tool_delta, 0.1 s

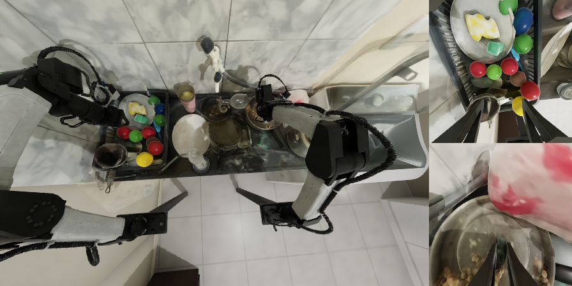R 323 583 354, 53 72 44, 61 4 -79, 17. L -375 456 215, 1 99 15, 99 0 -11, 63. Camera 666, 3 96 27, 100 -3 0

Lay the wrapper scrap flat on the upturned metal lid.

R501496500502500500498 L500500500500500500501
